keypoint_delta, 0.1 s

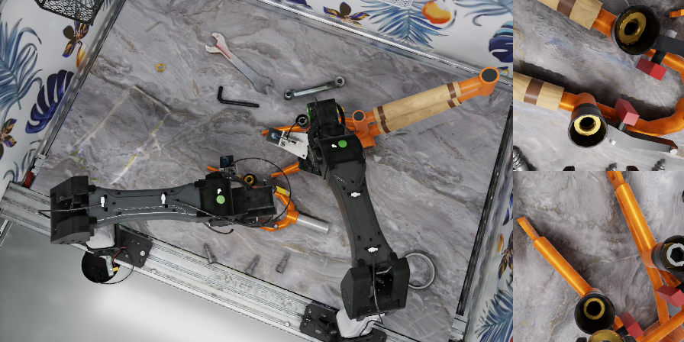R 130 1034 314, -8 95 30, 31 -26 91, 24. L -38 1061 178, 11 99 12, 99 -13 11, 31. Camera 1181, 0 97 25, 100 0 0

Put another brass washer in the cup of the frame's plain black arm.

R501499499503499505500502496 L500500500496501500504499501
